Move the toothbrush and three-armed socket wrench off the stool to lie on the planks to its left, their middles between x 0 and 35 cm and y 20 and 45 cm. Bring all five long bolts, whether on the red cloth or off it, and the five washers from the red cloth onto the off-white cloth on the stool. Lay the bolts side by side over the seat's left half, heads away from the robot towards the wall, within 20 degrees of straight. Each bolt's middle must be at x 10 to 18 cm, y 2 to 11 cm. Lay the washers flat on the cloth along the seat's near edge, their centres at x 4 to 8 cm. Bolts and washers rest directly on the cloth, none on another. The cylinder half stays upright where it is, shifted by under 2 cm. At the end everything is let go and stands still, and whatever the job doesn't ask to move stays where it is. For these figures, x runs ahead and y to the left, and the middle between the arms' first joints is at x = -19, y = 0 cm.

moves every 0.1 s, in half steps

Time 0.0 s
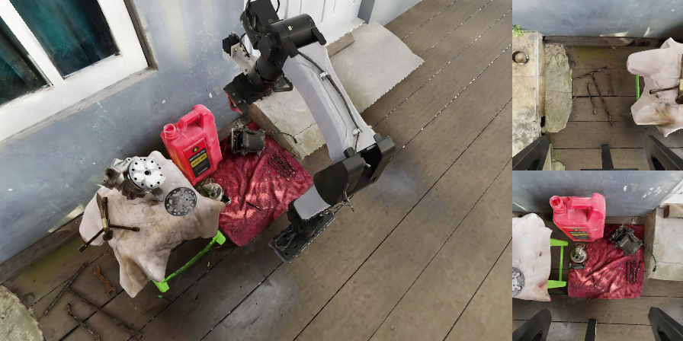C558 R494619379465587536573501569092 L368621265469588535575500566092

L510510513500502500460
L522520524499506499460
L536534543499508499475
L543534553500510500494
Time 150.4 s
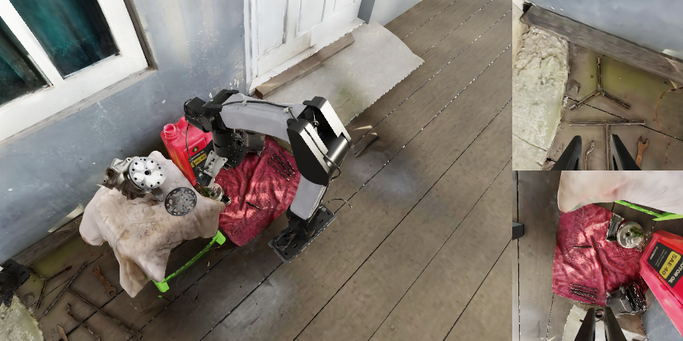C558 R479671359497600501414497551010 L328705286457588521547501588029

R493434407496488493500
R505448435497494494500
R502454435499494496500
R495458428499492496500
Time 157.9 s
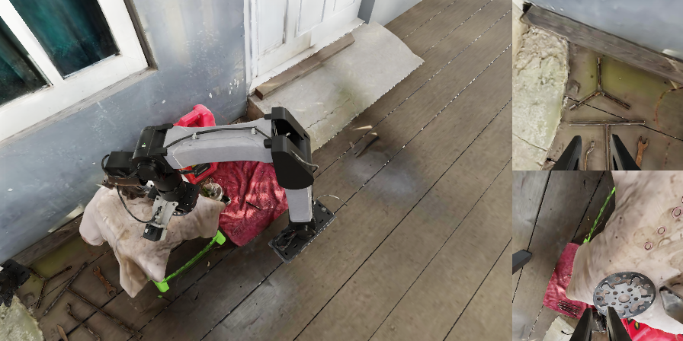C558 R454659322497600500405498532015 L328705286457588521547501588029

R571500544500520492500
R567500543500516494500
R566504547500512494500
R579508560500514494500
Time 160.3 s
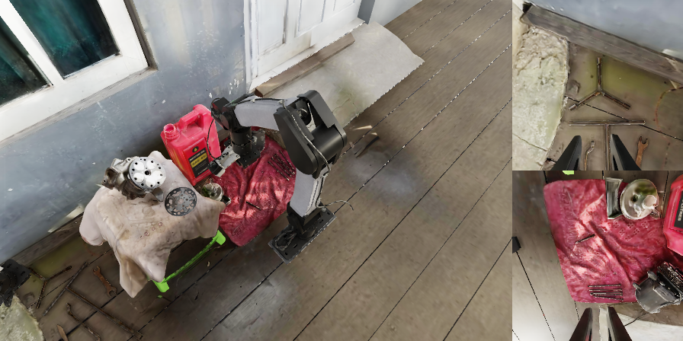C558 R490687372500600500439500579015 L328705286457588521547501588029

R523566534503516497500
R522566532504516496500
R522568538506518497500
R530582546504522496500
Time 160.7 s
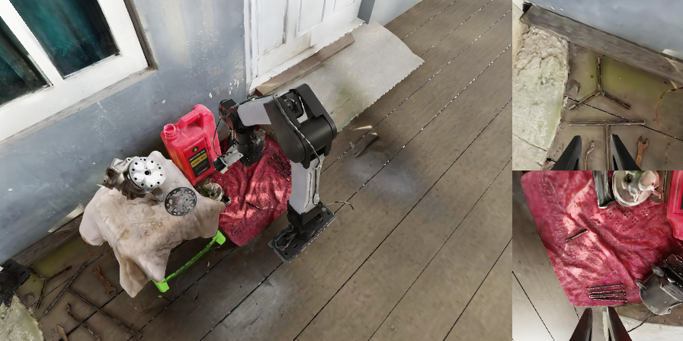C558 R493696379500600501446499584015 L328705286457588521547501588029

R529566531501518496500
R526564531503518497500
R523568534503520497500
R529582539501526496500
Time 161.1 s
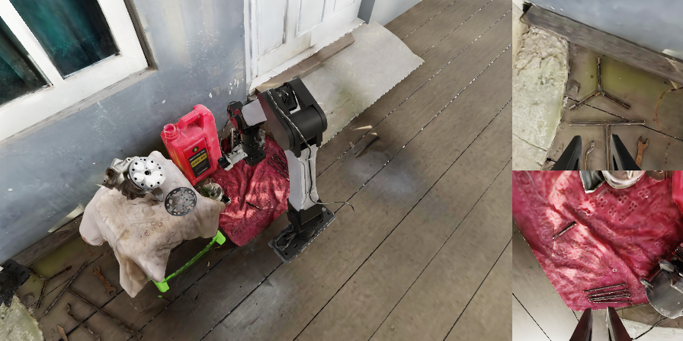C558 R496704385500600502452499588015 L328705286457588521547501588029

R526566528501522496500
R522558535506522497500
R518558545507522498500
R522572552506526497500
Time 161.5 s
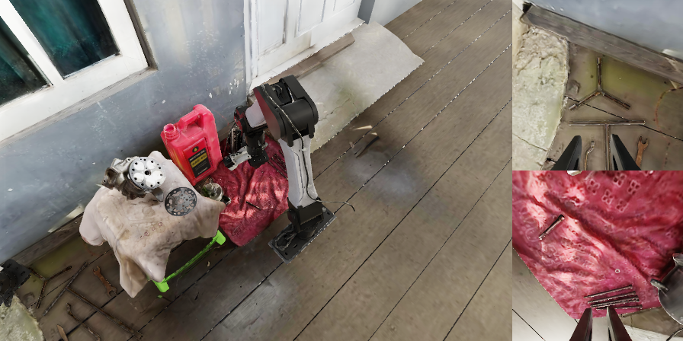C558 R499714389502600500461501592015 L328705286457588521547501588029

R519558541506522497500
R516556541507522498500
R515560542506522500500
R519572546504522499500
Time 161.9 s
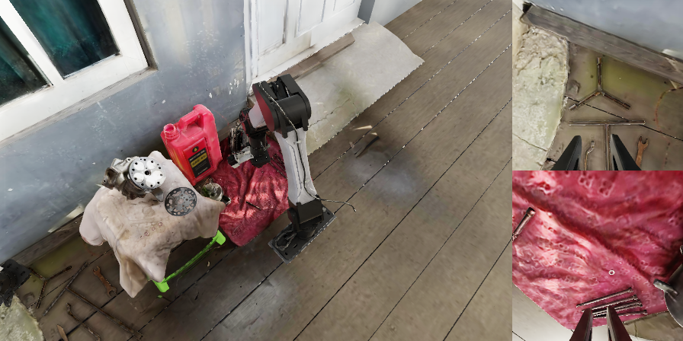C558 R502724396502600501469500595015 L328705286457588521547501588029

R517562534503520500500
R514552522503514500500
R509544517503510503500
R506546514503508503500
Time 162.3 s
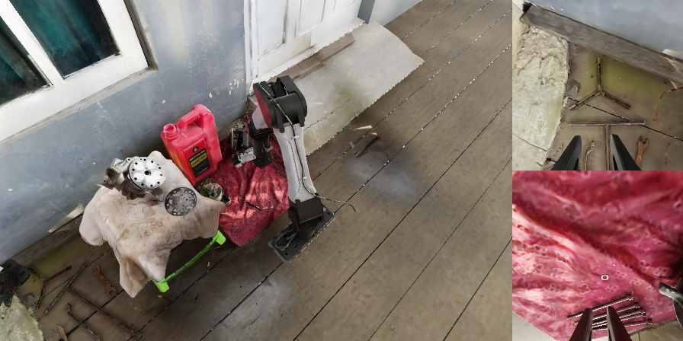C558 R505733401502600501476499597015 L328705286457588521547501588029

R506544508500508503500
R503538503500506503500
R500532503
R501528501
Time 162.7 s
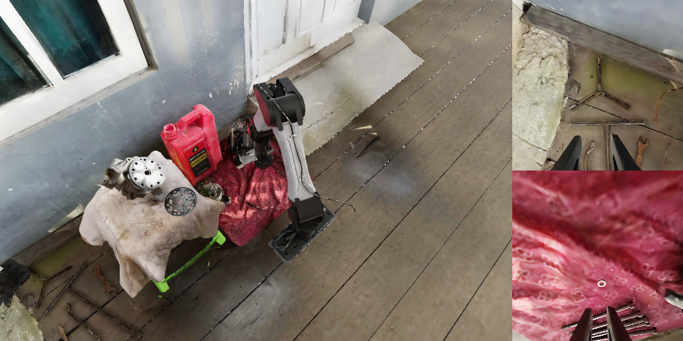C558 R506738402502600501477499597015 L328705286457588521547501588029

R500528500499504504500
R501528499497504503500
R500528497496504504500
R500524494
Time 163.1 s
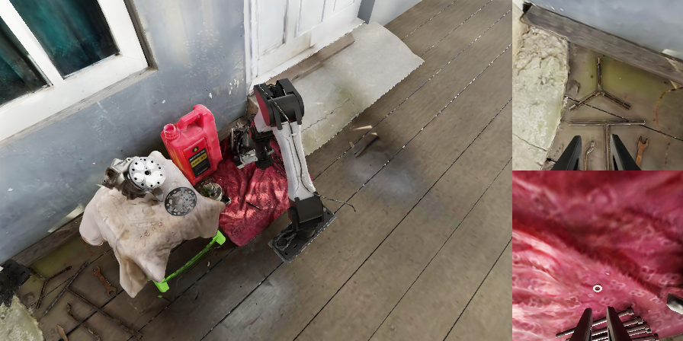C558 R506741404502600502478499598015 L328705286457588521547501588029

R500518492
R498512490
R497512489
R497512489
R497512489
R497512489
R497512489
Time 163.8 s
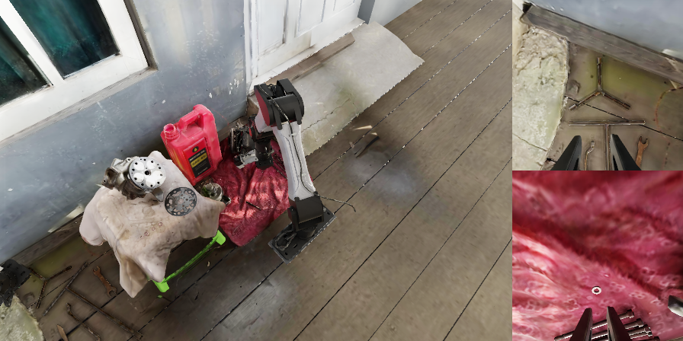C558 R506741404501600501479499598015 L328705286457588521547501588029

R498510490
R500506492
R500504494
R500502494
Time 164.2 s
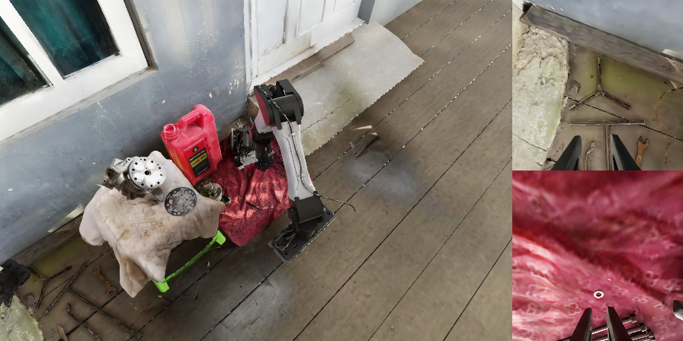C558 R506742403500600501479499598015 L328705286457588521547501588029

R500502494
R501502493
R501502493
R501502493
R501502493
R501502493
R501502493
R501502493
R501502493
R501502493
R501502493
R501502493
R501502493
R501502493
R503502494
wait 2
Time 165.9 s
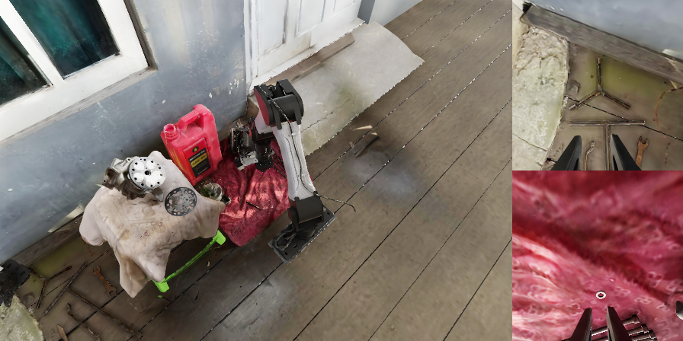C558 R506742403500600500479500598015 L328705286457588521547501588029

hold
hold
R500510500500500500517
R500516500500500500517
R501522501500500500509
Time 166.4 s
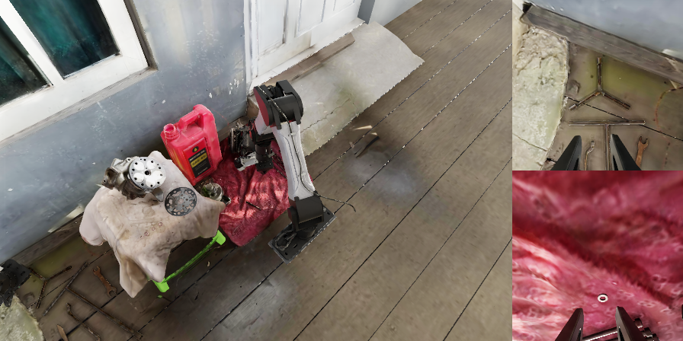C558 R506744402500600500479500598032 L328705286457588521547501588029

R500520506
R499512510
R497510514
R495508517
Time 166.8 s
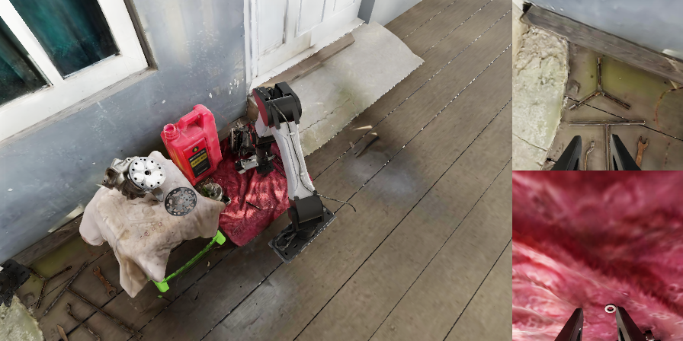C558 R507747400501600498479502598032 L328705286457588521547501588029

R496512516
R496506518
R496502518
R496502518
R496502518
R496502518
R496502518
R496502518
R496502518
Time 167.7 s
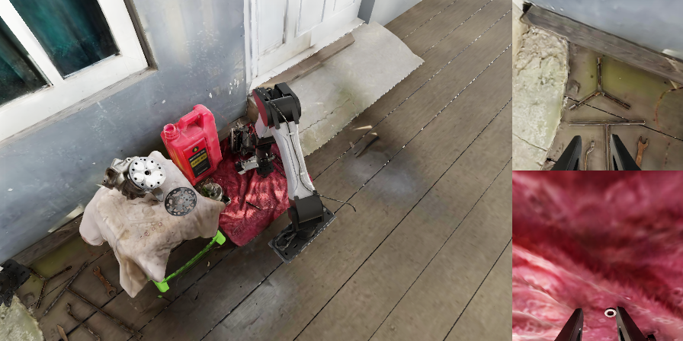C558 R507748400501600498479502598032 L328705286457588521547501588029

R496502518504500501475
R496500518504500501475
R497500514503500500488
R497498509
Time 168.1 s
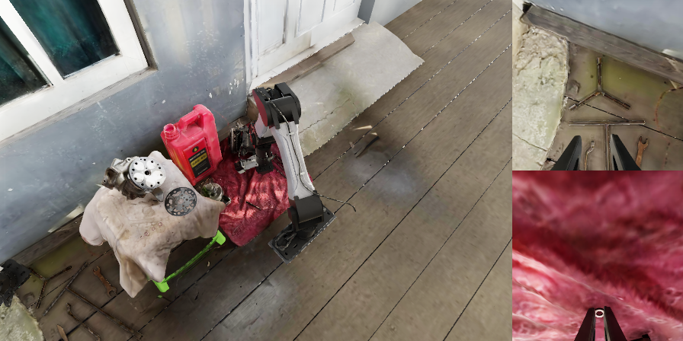C558 R506748402500600500479500598010 L328705286457588521547501588029

R497498509
R499498507
R499498507
R499500507
R499500507
R499500507
R500500500
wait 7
R503488491497500500500
R505476486496500499500
R505456486
R505436483
R501416487497494500500
R494402500501488501500
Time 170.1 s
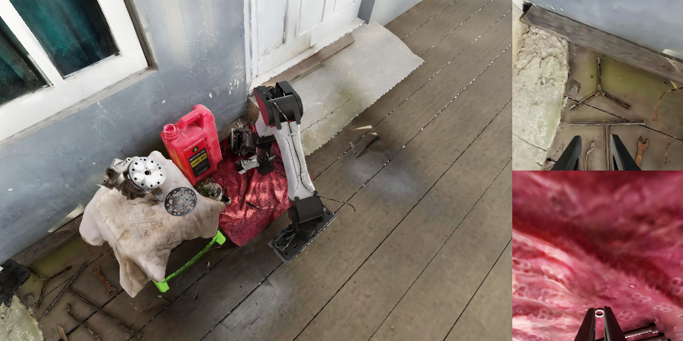C558 R507743399500600498479502598010 L328705286457588521547501588029

R492382500503476500500
R489372489500466500500
R485358466499458499500
R477350447497450497500
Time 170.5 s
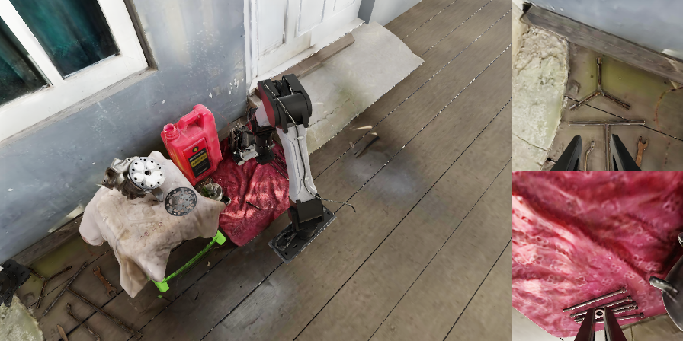C558 R506729402499600502470498595010 L328705286457588521547501588029

R469354420494450497500
R469360406493450496500
R472370392491454494500
R473376387490456493500
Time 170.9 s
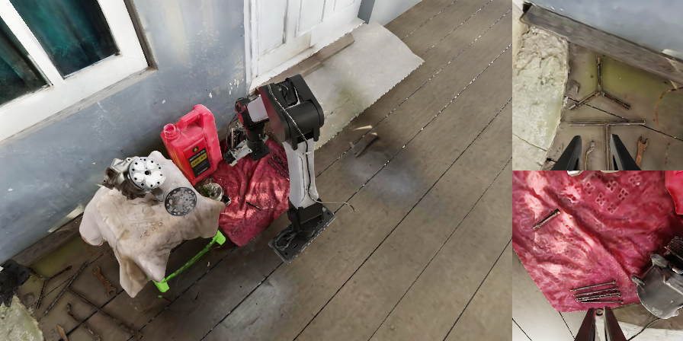C558 R497706391497600504447495585010 L328705286457588521547501588029

R474378386490458493500
R479378384490460493500
R481378384491460492500
R481376387493462493500
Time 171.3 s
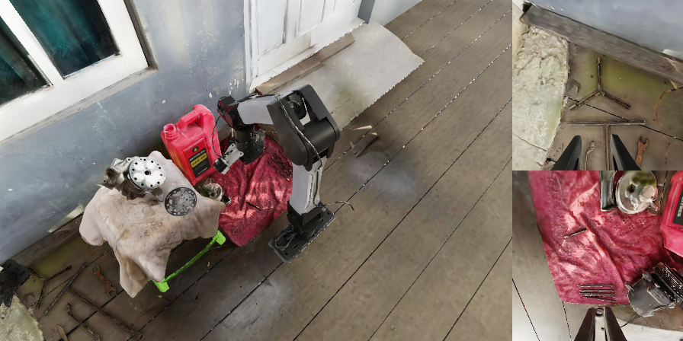C558 R491691378498600502433497575010 L328705286457588521547501588029

R476376390494462494500
R473374393497462494500
R470382387497464494500
R471390383496466493500
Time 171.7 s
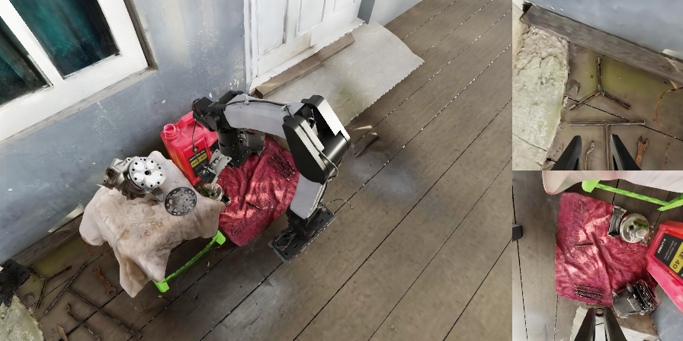C558 R482675363498600501418498557010 L328705286457588521547501588029

R479408393497474494500
R484424404497480494500
R489434414499484496500
R499446441500490497500
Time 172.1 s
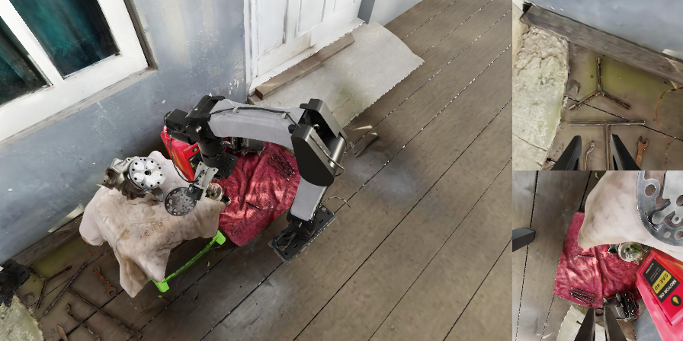C558 R473665347500600500409500542010 L328705286457588521547501588029

R493454441500490497500
R488462435500488497500
R473462421501484499500
R484472439500488497500
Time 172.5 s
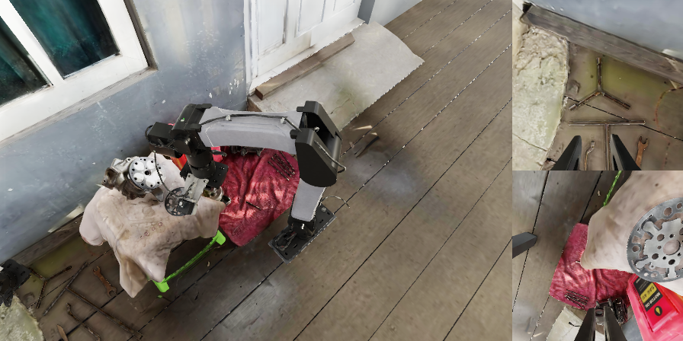C558 R469661338499600500406499534010 L328705286457588521547501588029

R484480445501490496500
R479482444501488496500
R468480430501484499500
R479482447501488499500
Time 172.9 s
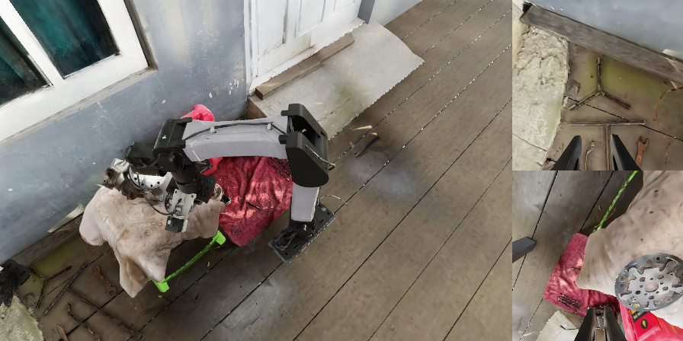C558 R462661326500600499403500525010 L328705286457588521547501588029

R474486455503488497500
R463488458503484497500
R447492448504478499500
R467490462504482499500
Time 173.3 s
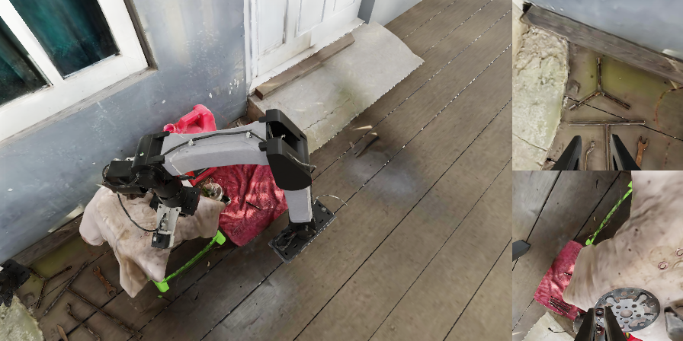C558 R453662318501600500401501516010 L328705286457588521547501588029

R469500483504484499500
R466504503503486500500
R456510508501484501500
R459510508501484501500
